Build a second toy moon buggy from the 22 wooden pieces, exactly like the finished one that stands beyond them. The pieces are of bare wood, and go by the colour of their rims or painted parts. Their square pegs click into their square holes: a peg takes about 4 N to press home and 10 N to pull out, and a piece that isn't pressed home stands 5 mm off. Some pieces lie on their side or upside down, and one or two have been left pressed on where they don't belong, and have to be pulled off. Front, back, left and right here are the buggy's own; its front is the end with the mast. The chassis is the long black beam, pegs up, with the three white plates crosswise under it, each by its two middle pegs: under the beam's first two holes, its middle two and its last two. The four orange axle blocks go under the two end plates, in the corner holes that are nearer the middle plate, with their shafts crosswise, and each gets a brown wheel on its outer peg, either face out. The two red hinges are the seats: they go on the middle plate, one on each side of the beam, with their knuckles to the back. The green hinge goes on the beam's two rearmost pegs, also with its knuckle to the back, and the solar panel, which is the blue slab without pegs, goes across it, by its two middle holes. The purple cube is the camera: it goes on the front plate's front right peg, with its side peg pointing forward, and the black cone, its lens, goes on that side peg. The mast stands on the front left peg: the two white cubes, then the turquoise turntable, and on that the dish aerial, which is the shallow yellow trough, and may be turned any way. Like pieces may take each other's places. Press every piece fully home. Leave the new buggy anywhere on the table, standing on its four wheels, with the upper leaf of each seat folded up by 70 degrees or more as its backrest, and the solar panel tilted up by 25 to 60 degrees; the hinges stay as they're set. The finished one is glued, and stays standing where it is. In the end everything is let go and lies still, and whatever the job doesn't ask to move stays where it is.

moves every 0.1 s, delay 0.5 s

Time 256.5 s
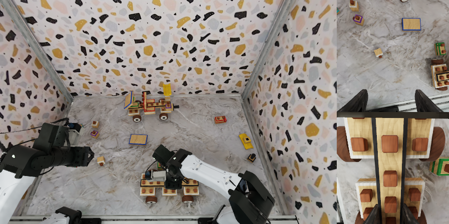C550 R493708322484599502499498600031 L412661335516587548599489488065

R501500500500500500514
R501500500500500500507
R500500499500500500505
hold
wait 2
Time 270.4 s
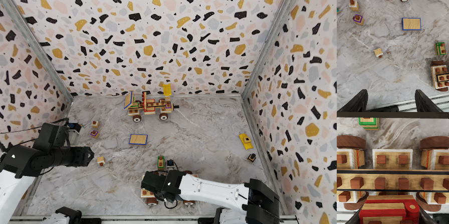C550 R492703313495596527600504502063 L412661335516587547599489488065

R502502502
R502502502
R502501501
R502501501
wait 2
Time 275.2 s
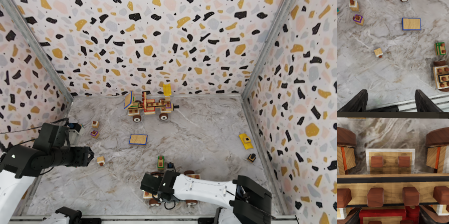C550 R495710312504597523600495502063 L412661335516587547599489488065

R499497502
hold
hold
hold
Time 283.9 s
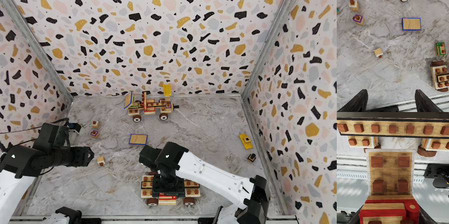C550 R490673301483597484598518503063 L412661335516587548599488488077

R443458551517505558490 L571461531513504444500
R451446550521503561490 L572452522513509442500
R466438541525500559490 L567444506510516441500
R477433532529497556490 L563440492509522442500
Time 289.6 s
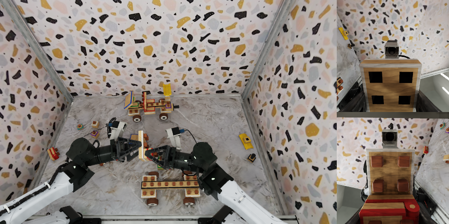C550 R474645326402498519504596529063 L470642333598490518496404472063

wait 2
R500500500500500501515
R500500500500500501515
R500500500500500501514
R500504500
R500506501497500498500
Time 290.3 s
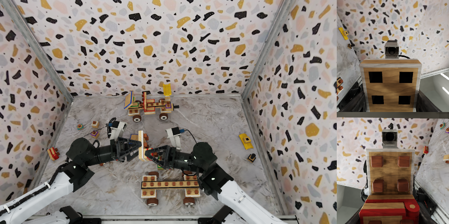C550 R474645326402498519504596529063 L470642333598490518496404472063

R500506501497500498500
R500506500
R500506500
R506506499
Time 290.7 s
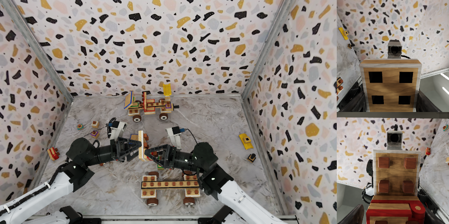C550 R474643326402496519502595531077 L470642333598490518496404472063

R512505498
R520504496
R524504493
R524506491 L491499499
R522505490499497499500 L482499497
R527497487498496498500 L473502492494502500490
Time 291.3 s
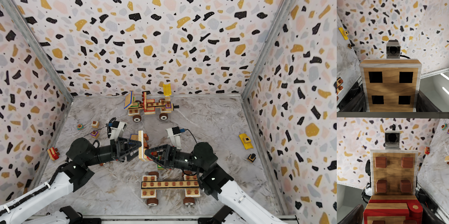C550 R475644326402497520503596529077 L470642333598490518496404472063

R532491484496496498500 L467505485488504500490
R532477479494497497500 L467527479479507501490
R528460473494498496500 L470546476472509502490
R512460477490503487500 L475556476470510503490
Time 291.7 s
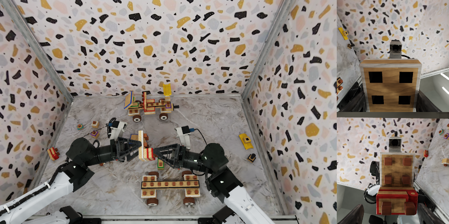C550 R484640325403495522502595532077 L469642334598490518496404471063

R499471487485508479500 L478553476471510502490
R493499495483511469500 L482542477476509501490
R494531508482515461500 L485535478479508500490
R503553511487515455500 L489525482485507500490
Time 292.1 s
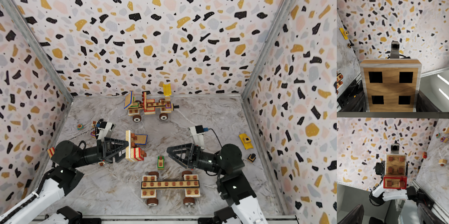C550 R495632322403495525504595532077 L457643330598490519494402480063

R511554505494513453500 L492521485488505500490
R520545499501509455500 L495515489491504500490
R524537495506505458500 L497512492493503500490
R525532498508503462500 L498509495495502500490
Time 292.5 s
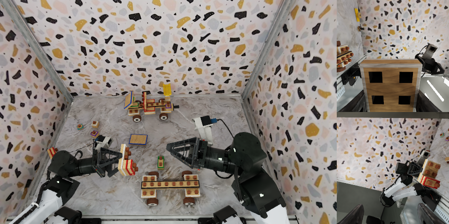C550 R492614315405512528520594527077 L451657326599496515495400505063

R525527498509501466500 L498509497496501500490
R520522501508500472500 L498510497496501500490
R516518503508499477500 L498510498496501500490
R510514505507499483500 L499508498496501500490
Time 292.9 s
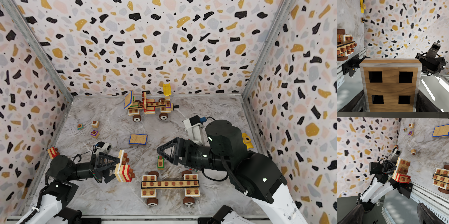C550 R492624315420550533557579520077 L449659323599497512495401512063

R504510506506499488500 L499504499
R502506504504499492500 L500501499
R502504503503500495500
R502502502502500497500
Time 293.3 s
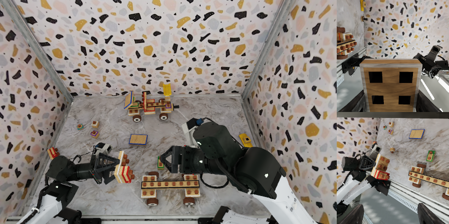C550 R496629314435566537576560527077 L449661322599497511495401514063

R502502500
R502502500
R502502500
R502502500
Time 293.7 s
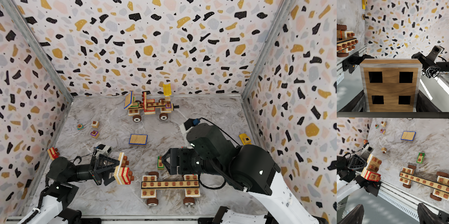C550 R497631315440570539580553529077 L448661322599497510495401515063

R501502500
hold
hold
R497509502497501497486
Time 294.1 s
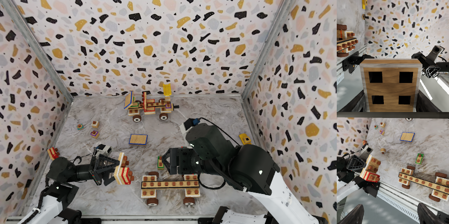C550 R497631315441570540580552529077 L448661322599497510495401515063

R494517505494502494486
R488536511488505489492
R484551515483508484500
R484570517479510479500
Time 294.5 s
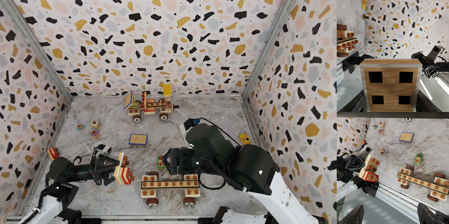C550 R497631315441570540581551530077 L448661322599497510495401515063

R486580516477512476500
R493585511477511475500
R497584507479509475500
R502577502482507478500
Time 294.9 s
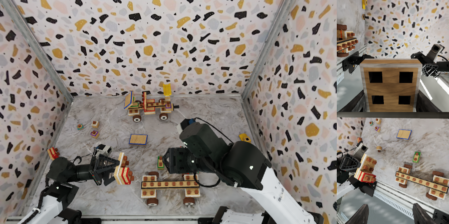C550 R494638318448578535586545525063 L448661322599497510495401515063

R505570500485506480500
R508558497488505484500
R509550496490504486500
R509538496493503490500
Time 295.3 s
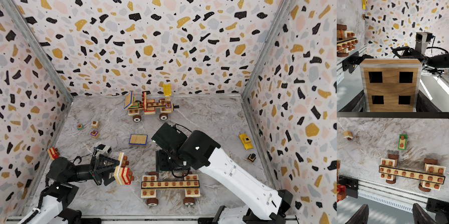C550 R490664322475595517597523510063 L448661322599497510495401515063

R508530497495503492500
R507519497496503495500
R507513497497503495500
R508509497497503496500
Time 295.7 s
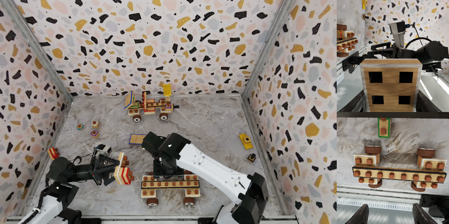C550 R491684321493600504600506506063 L448661322599497510495401515063

R509509496496503495500
R509509495496503495500
R509509495496503495500
R509508495496503495500
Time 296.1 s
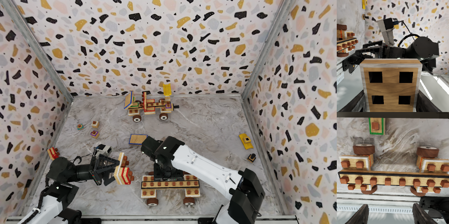C550 R490689322496600503600504505063 L448661322599497510495401515063

R507505496497502496500
R505502498498502498500
R503501499
R502500499
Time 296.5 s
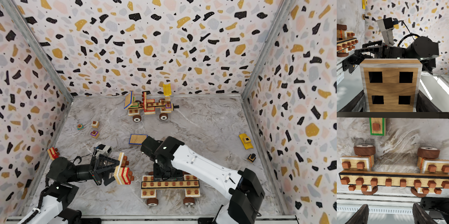C550 R491690321497600502600503505063 L448661322599497510495401515063

hold
hold
hold
hold
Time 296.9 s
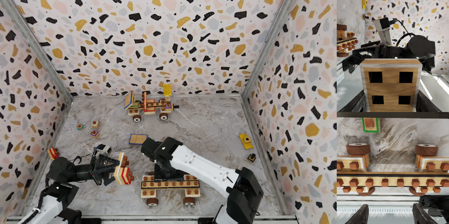C550 R492691321500600500600500503063 L448661322599497510495401515063

R499505500
R500510501
R499518502
R497523504
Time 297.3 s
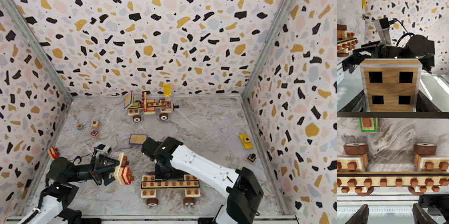C550 R492691321500600500600500502063 L448661322599497510495401515063

R495523504502500502500
R493522505502499503500
R492518505503499503500
R492515505503499503500
R493511505502499503500
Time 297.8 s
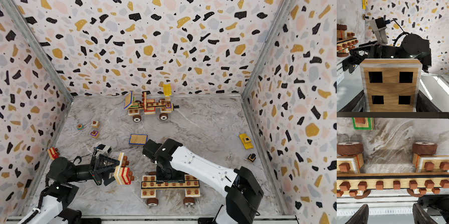C550 R494696320502600498600498502063 L448661322599497510495401515063

R494508504502499503500
R494505504
R495503503
R495501503
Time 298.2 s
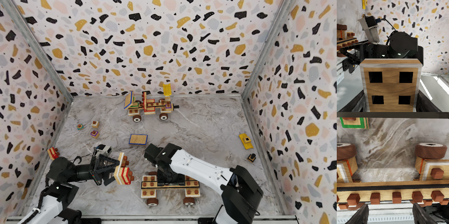C550 R494703320502600498600498502063 L448661322599497510495401515063

R496501502
R497501502
R497501502
R498501501
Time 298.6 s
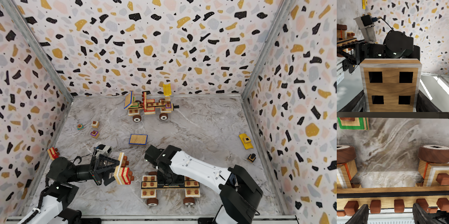C550 R494704320501600499600499502063 L448661322599497510495401515063

R498500501501499500490
R499500500500499500490
R499500500500500500495
hold
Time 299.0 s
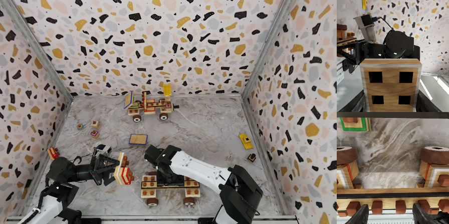C550 R493704321500600500600500502063 L448661322599497510495401515063

hold
hold
R500499500500500500460
R500499500500500500460
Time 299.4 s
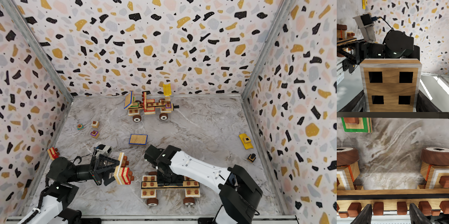C550 R493705321500600500600500502054 L448661322599497510495401515063

R500499500500500500460
R500499500500500500460
R500499500500500500460
hold
hold
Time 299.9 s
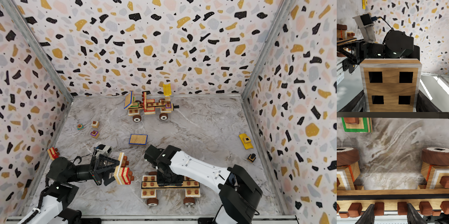C550 R493705321500600500600500502045 L448661322599497510495401515063

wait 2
R500493500
R500487499
R501474499500500502490
R501462501500500504490
R502461503500501514490
R505464504499502523490
R508470503499502530490
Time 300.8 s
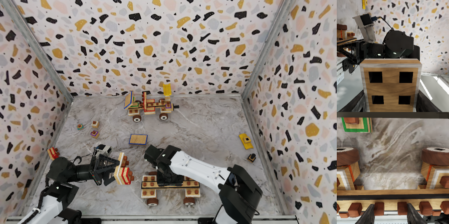C550 R493705321501600499600499502045 L448661322599497510495401515063

R506478500498500532490
R499484499498498533490
R492484501499497535490
R488482503501497536490
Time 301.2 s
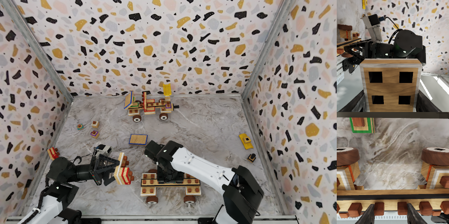C550 R494696323493600499600507499045 L448661322599497510495401515063

R486480504503496535490
R484479503503496533490
R483478503504495531490
R483478502504495527490
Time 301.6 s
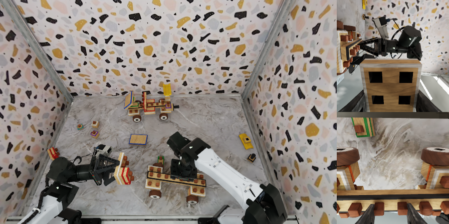C550 R501693323470595496595530492045 L448661322599497510495401515063

R484477502505496525490
R484477502505496522490
R485478501505496520490
R486478501505496520490
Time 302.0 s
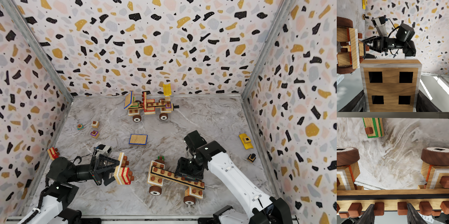C550 R503692324449586496586550488045 L448661322599497510495401515063

R487478501505497521490
R486471500505498527490
R484464499504498532490
R477450497505498537490
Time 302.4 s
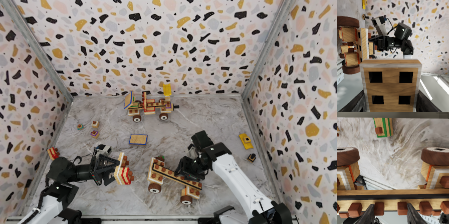C550 R502691324439579496579560487045 L448661322599497510495401515063

R471438494505498540490
R465433495505499542490
R464433497504500543490
R466439499504500542490
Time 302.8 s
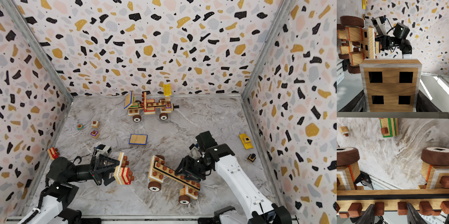C550 R502689325430572497571569485045 L448661322599497510495401515063

R469441500504499541490
R476441496505496537490
R481439492508493534490
R487441487511491528490
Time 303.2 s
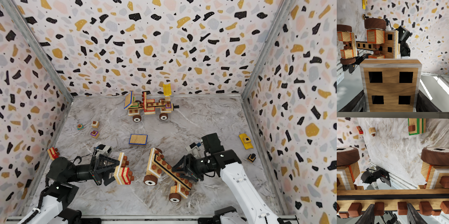C550 R497679324414550504549585482045 L448661322599497510495401515063

R491446484513490523490
R495453485514490517490
R497462487514491513490
R498469488514492510490
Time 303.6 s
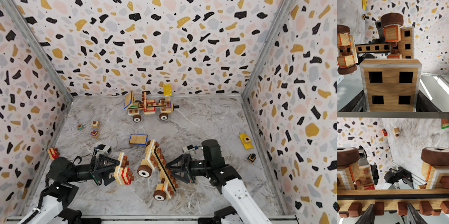C550 R490674325404526509523594473045 L448661322599497510495401515063

R499474489513493508490
R499476489513494507490
R499477490513494507490
R499479491513495506490
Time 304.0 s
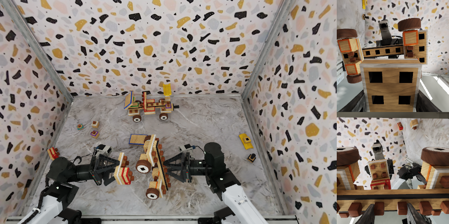C550 R488667324401513507510596473045 L448661322599497510495401515063

R499483495511497505490
R499488498509499503490
R500493501506500502490
R500496502504501501490
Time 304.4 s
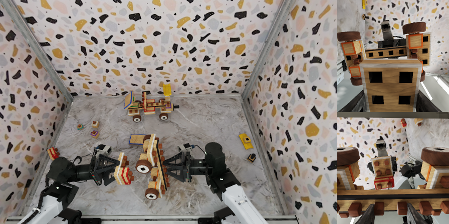C550 R488664323401509504508597475045 L448661322599497510495401515063

R500498503
R500500503
R500501503
R500501503
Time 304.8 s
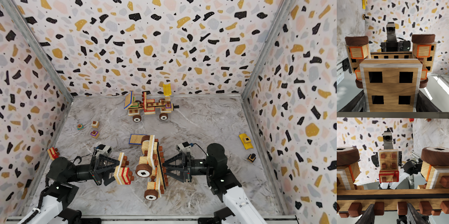C550 R488660321400505500505598483045 L448661322599497510495401515063

R500501503
R500501503 L503500499
R500501503 L507499499
R500501502 L513499498500498500490
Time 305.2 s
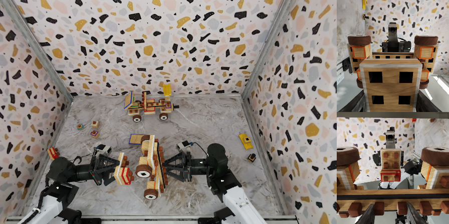C550 R488660321400505500505599485045 L448661322599497510495401515063

R500501502 L518498498500497499490
L523496500501496499490
L525495503501495499490
L526493507501494499490
